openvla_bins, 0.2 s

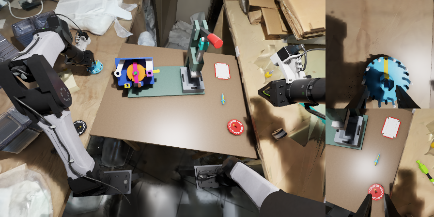R 325 -54 438, -13 -11 98, 97 -21 11, 19. L -369 -229 699, 2 1 100, 99 12 -2, 43. Camera 599, 1 -41 -91

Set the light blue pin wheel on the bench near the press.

128 128 128 128 128 128 54 128 128 132 128 128 128 120
